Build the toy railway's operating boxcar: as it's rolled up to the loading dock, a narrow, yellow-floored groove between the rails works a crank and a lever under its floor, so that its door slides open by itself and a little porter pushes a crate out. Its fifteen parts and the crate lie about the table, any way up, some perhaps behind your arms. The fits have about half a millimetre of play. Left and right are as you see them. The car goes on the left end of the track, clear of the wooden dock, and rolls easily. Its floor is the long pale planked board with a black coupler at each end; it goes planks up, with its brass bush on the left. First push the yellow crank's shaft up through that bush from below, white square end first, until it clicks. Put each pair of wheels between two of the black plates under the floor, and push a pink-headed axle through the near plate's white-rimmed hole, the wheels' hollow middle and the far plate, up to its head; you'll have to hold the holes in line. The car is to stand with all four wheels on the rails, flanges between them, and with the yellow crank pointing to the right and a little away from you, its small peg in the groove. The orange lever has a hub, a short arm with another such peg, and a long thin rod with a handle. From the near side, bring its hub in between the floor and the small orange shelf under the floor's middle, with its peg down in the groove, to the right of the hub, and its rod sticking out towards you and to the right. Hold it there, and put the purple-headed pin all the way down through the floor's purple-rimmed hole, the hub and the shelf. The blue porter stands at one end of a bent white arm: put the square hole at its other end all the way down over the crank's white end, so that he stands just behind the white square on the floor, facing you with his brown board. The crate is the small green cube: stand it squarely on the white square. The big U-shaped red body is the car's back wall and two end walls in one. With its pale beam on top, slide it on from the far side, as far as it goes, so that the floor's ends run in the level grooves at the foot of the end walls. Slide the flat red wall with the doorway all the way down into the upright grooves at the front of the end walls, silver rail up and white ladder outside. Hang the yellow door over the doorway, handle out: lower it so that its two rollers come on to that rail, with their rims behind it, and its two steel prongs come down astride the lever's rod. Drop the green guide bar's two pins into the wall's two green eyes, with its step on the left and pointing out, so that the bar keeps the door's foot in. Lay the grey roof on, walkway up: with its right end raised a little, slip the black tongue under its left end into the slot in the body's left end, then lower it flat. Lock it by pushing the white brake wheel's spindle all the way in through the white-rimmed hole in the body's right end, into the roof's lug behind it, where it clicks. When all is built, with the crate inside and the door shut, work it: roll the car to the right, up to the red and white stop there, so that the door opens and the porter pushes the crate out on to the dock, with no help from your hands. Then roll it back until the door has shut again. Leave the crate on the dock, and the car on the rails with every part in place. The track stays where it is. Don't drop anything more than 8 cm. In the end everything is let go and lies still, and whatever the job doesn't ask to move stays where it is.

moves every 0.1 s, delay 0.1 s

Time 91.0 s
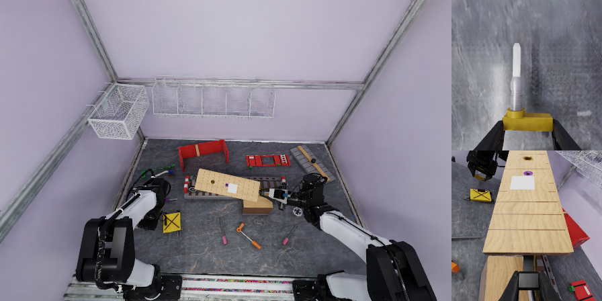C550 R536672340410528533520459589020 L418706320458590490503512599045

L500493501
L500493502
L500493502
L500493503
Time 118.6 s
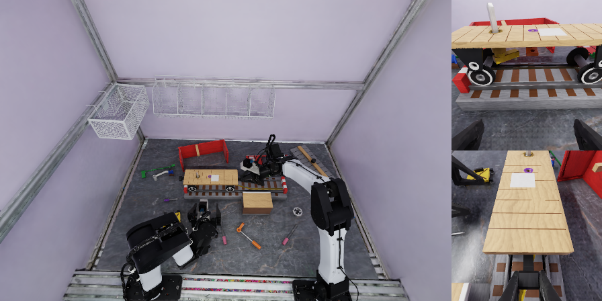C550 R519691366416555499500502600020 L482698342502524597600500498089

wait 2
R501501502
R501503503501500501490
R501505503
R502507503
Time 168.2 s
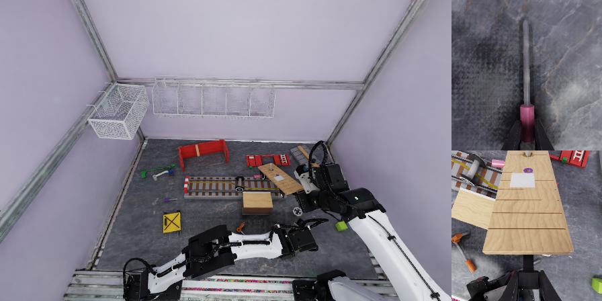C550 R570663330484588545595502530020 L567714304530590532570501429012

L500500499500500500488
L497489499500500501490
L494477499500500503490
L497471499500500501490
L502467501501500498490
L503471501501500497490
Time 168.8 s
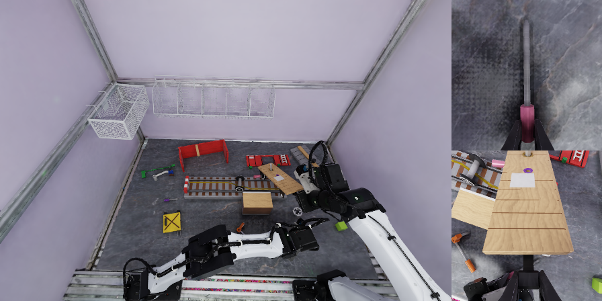C550 R570663330484588545595502530020 L566712304528591531570503429012

L502475501501500497490
L503476501501500497490
L503476501502500497490
L504476501502500496490
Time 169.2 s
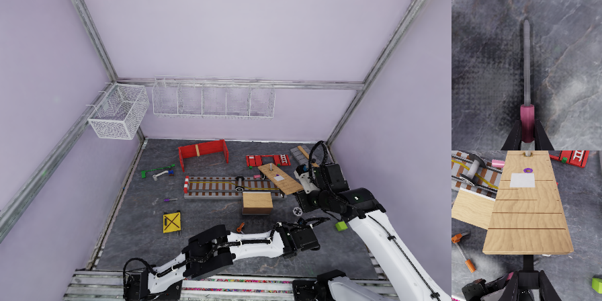C550 R570663330484588545595502530020 L565711304527591531570503429012

L503478501502500496490
L503480501502500496490
L503485501501500497490
L501494501
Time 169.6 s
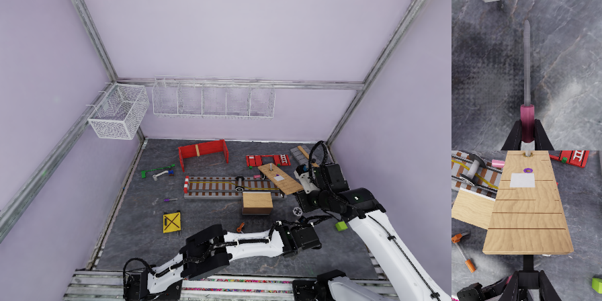C550 R570663330484588545595502530020 L566706304530590532570501429012

hold
L498504500
L499504500
L499504500
L499503500
L499503500
L499503500
L499503500
L499503500
L499503500
L499503500
L499503500
L499503500
L499503500
L499503500
L499503500
L495498492501504504490
L491494485502509508490
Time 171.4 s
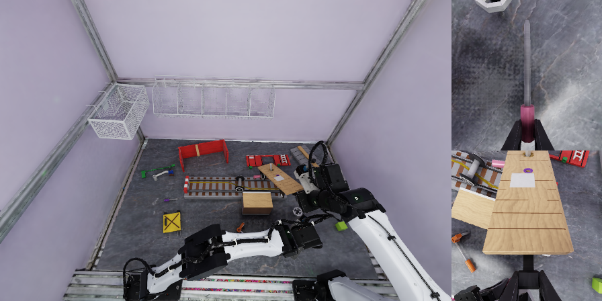C550 R570664330484588545595502530020 L567704304531590532570501429013

L487485477505514512490
L486476469507519513490
L485464466509523512490
L485453467510524510490
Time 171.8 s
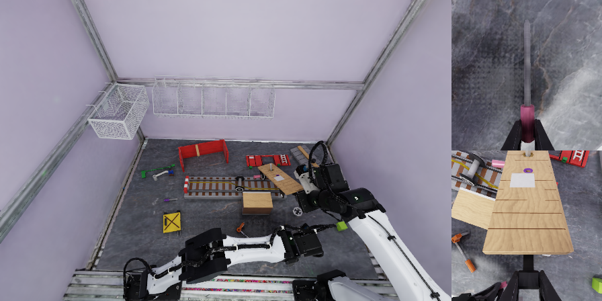C550 R570664330484588545595502530020 L562705298523592531559512420013

L480447473511525510490
L475450476511525512490
L467455480511524514490
L462458483511524515490
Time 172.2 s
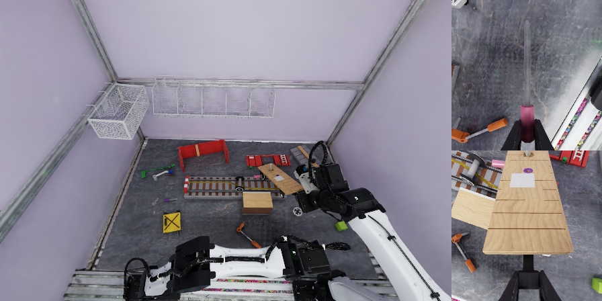C550 R570664330484588545595502530020 L557692288523591534535525410013

L456461490510522514490
L451464496509519514490
L449471505508514512490
L450477510507509510490
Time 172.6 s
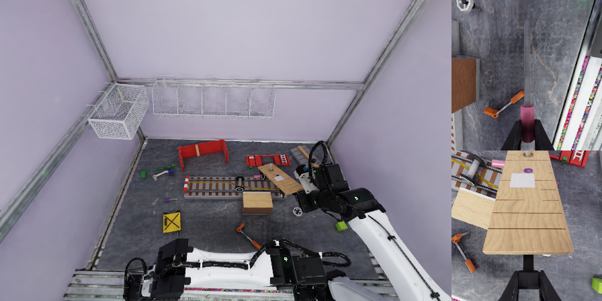C550 R570664330484588545595502530020 L545681286519590538512536408013

L450486517504502507490
L452491522502497504490
L453499528501489500490
L456504528500485497490
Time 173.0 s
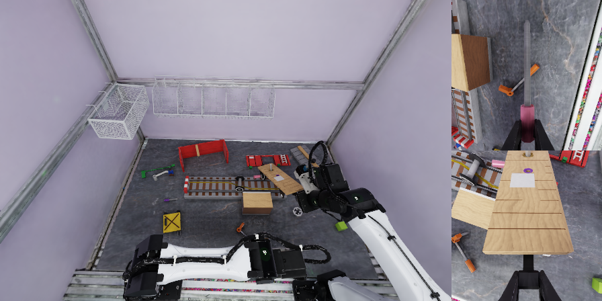C550 R570664330484588545595502530020 L529678291514590541506540409013

L462509526499480493490
L467512525498475490490
L473515522498472487490
L477517519498471485490
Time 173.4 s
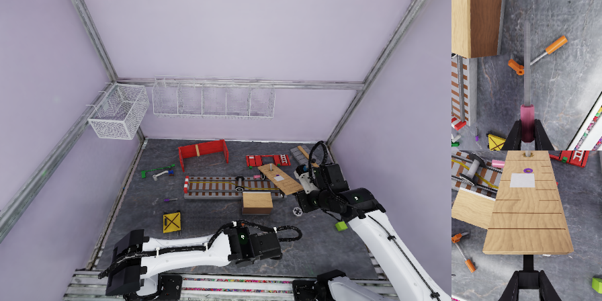C550 R570664330484588545595502530020 L515683300507591542524539411013

L483517515498471484490
L487517513498470482490
L492516511498470481490
L494517509498470481490
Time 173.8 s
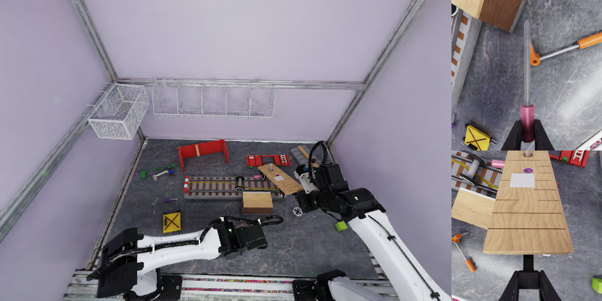C550 R570664330484588545595502530020 L507690306504590543551535421013

L498516508498470480490
L500516506498470479490
L503516504498470479490
L506515503499470479490
